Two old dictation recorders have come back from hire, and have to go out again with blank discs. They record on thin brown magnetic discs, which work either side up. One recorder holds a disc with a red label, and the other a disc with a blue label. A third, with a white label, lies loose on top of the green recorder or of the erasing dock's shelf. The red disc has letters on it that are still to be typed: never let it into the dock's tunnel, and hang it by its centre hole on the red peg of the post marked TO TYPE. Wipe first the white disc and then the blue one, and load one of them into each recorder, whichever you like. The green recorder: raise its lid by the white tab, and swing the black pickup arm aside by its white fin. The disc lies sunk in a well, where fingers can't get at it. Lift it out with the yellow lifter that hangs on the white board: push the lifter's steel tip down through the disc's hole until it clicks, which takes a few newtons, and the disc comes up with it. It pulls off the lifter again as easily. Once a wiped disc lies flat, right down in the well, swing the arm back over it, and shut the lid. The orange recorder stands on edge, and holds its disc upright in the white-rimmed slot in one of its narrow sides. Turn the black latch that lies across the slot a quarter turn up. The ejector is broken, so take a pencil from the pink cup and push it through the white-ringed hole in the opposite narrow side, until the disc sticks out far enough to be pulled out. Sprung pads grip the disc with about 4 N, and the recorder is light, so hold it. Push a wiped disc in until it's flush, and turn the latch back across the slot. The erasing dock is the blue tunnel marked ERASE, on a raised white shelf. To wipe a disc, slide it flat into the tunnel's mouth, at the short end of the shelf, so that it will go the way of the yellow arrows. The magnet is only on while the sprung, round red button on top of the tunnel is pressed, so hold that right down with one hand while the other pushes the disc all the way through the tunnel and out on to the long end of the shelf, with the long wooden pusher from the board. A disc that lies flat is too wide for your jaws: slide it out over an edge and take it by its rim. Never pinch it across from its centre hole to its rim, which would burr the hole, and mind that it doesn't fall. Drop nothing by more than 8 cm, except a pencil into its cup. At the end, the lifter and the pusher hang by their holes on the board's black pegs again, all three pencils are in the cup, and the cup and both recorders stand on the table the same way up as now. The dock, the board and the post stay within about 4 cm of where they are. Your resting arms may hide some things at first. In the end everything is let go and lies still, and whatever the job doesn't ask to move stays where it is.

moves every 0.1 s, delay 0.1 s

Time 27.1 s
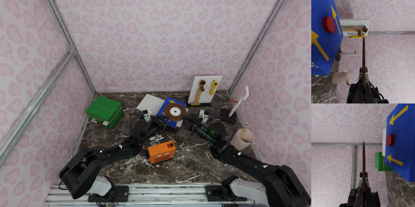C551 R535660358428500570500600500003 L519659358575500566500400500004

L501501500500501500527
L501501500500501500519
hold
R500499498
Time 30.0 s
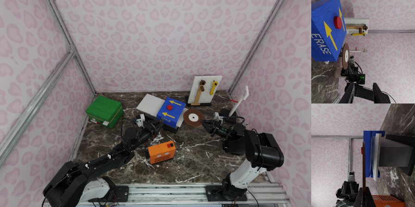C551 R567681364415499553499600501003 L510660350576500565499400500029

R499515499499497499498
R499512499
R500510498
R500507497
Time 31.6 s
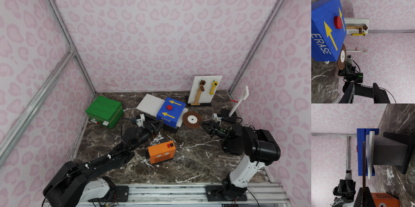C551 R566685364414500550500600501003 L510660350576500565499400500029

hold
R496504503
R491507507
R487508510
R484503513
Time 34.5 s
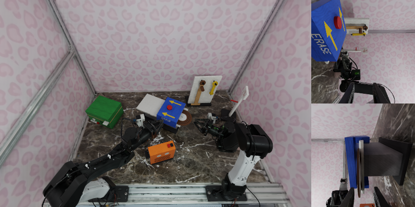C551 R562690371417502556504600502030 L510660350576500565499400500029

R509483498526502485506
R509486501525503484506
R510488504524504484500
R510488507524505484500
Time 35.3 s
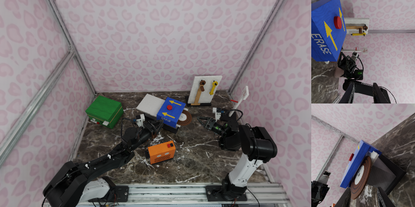C551 R565685374420501560532585542041 L510660350576500565499400500029

R511486512524507482500
R509486512524506481505
R508487511523506481500
R507488511523506481500
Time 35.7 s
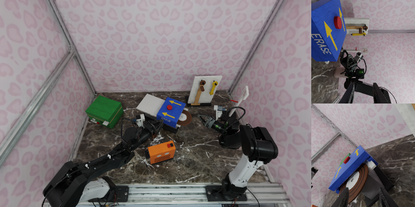C551 R567683378424501564549565558048 L510660350576500565499400500029

R507488511523506481500
R507488511522506481505
R507488511522506481505
R506488511521505480505
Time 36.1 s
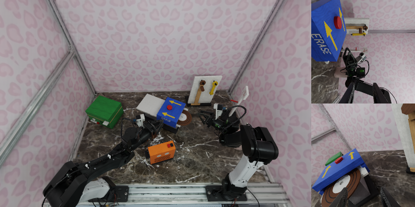C551 R569682381427501568561545565051 L510660350576500565499400500029

R504488511521505480500
R503487510521505479500
R502488509521505479500
R503488509521505479506
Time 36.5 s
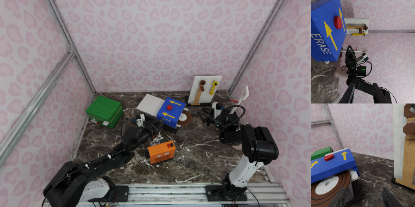C551 R570681385431502572571515568055 L510660350576500565499400500029

R503487509520505479506
R503487509520505479506
R502486509520505479500
R503486509520505479500
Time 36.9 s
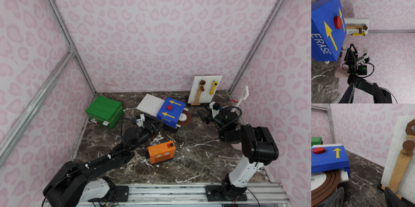C551 R571679389434502575575487565063 L510660350576500565499400500029

R503486508519505478500
R504486508519504478505
R503485507519504478505
R503485507518504478500
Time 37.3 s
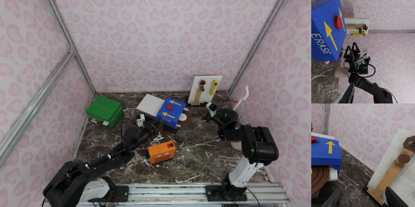C551 R572677392438502578571460558067 L510660350576500565499400500029

R503485507518504478500
R503484507518504478500
R504484507518504477500
R503484506517504477500
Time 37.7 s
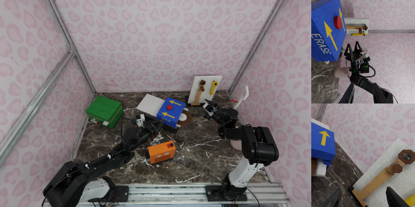C551 R573676395441503581562436547067 L510660350576500565499400500029

R503484505517504477500
R503483505517504477500
R504483505516504477500
R504483506516504477500
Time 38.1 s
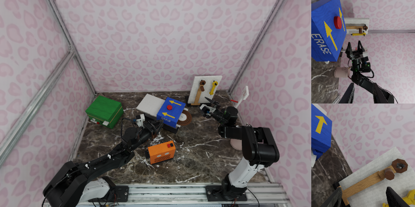C551 R574674397445503583548420535067 L510660350576500565499400500029

R505482506516504477500
R504482505516504477500
R504482505516504477500
R504481504516504477500
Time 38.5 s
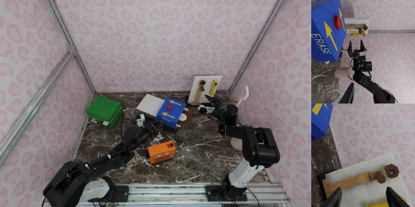C551 R575672399448504586528406521067 L510660350576500565499400500029

R504480505516504476500
R503482508512503482500
R502484510509502487500
R501487510506502492500
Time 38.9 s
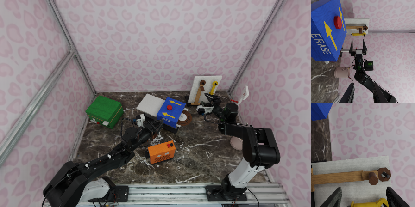C551 R576668402452503588506400507067 L510660350576500565499400500029

R500492510504501495500
R499498509502501497500
R500501510
R500502509500500499500
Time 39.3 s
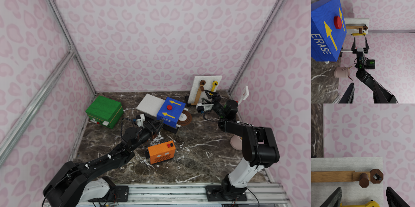C551 R576666405453501588501400502067 L510660350576500565499400500029

R500500509
R500499505
R500500503
hold
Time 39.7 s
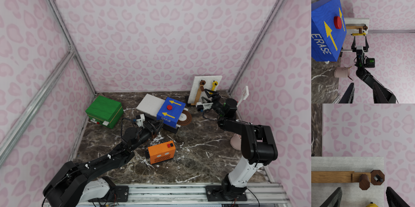C551 R576666407453501588499400501067 L510660350576500565499400500029

hold
R499500505
R499500509499500501500
R499500512
R498500512
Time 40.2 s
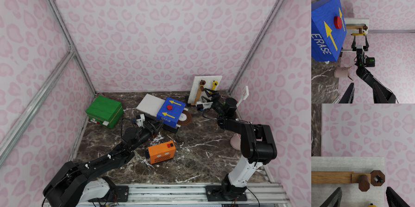C551 R576665409453501588499400501067 L510660350576500565499400500029

R498500512
R498501512
R499501512498500500485
R499503511498500500485
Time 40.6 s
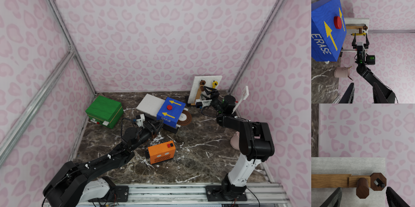C551 R576665413453501588499400501064 L510660350576500565499400500029

R499502510498500500478
R499503509499500501486
R499503507499500501493
R499503507
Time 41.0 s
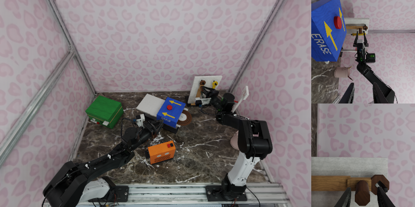C551 R576665416454502589499400501040 L510660350576500565499400500029

R499501508
R499500507
R500501504
R500502501
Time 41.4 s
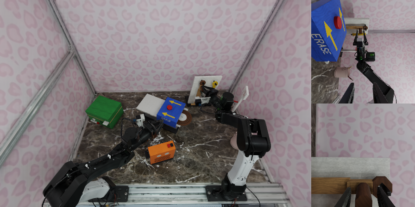C551 R576665418454501589499400501040 L510660350576500565499400500029

hold
hold
R499502501499500501461
R499502501499500501461
R499501501499500501481
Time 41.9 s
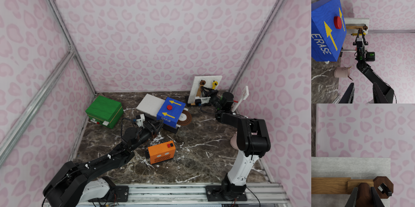C551 R576666418454501589499400501020 L510660350576500565499400500029

R499501500499499501481
R500501500499499501481
hold
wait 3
R502499493 L503501506504503506500
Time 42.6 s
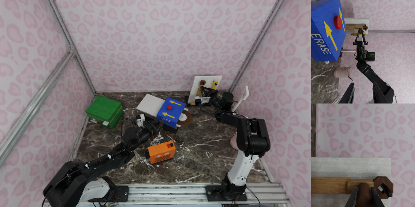C551 R575666419454502589499400501020 L510660350576500565499400500029

R503497486 L506502511507505513500
R504496476 L510502516510507519494
R503495466 L514502517512509522494
R504495461497501501490 L515506516512510523493
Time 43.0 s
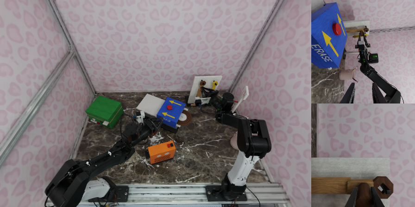C551 R576665415454502589500400502020 L510658355577504563512401491024

R506494460496502503490 L514511515511511524500
R510494462491505507490 L514513514511511525494
R514488464488508511490 L513511514512512525500
R518486466486511514490 L513511514512512524494
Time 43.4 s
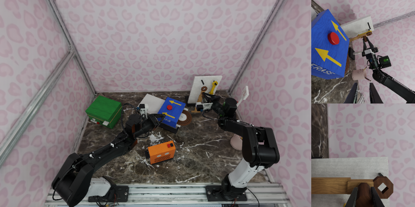C551 R576666403455509589506401513020 L513660360580514558532408478017

R520489467484513515490 L512512515512512524500
R521497467482514516490 L511514515511512524494
R521503466480514517490 L510514515511512524500
R522507465480515517490 L509514515511512524500
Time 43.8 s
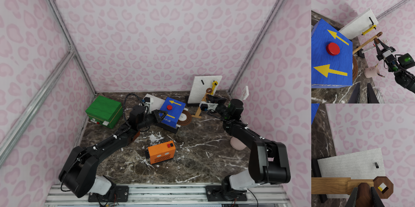C551 R580661394463517591522406526020 L516661366581524553548420463009

R522508464480516517490 L509514515511512524500
R521509464481516517490 L509515515511513524500
R521510464482517518490 L508516515511513524500
R521512464482517518490 L507516515511513524491
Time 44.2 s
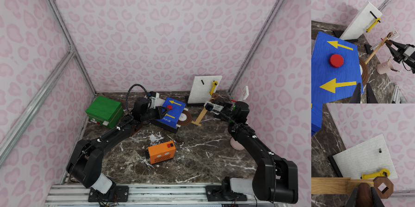C551 R585661384472528592542417538020 L518662373580534549559438448009

R521513465482518518490 L506516514511512524491
R520513466483519518490 L506516514511512524500
R519513466484519518490 L505516515511512524500
R518513468485520517490 L506517515510512524500
